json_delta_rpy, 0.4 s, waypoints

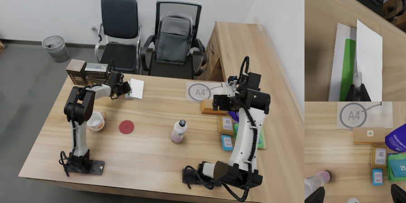R 272 -351 305, 48 0 -88, 2 -100 1, 94. L 511 152 36, 57 -40 -72, 10 -84 54, 8. Camera -152 -39 942, 54 2 -84, 9 -100 3

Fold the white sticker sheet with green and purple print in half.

{"left": {"position": {"x": -0.3, "y": -0.8, "z": -0.5}, "rotation": {"roll": -0.1, "pitch": 0.1, "yaw": -0.1}, "grip": 0.00}}
